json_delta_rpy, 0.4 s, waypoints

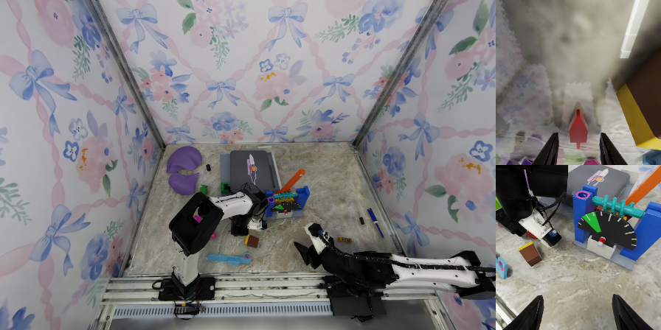R 130 -120 155, 71 49 -51, 57 -82 0, 68. L 220 132 19, -1 26 -97, -100 -1 1, 39. Camera -116 85 900, 62 -1 -78, -1 -100 0

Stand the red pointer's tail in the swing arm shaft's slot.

{"right": {"position": {"x": 0.2, "y": -0.2, "z": 0.1}, "rotation": {"roll": 0.0, "pitch": -0.1, "yaw": -0.1}}, "left": {"position": {"x": 0.0, "y": 0.0, "z": -5.7}, "rotation": {"roll": 0.0, "pitch": -0.1, "yaw": 0.0}, "grip": 0.43}}
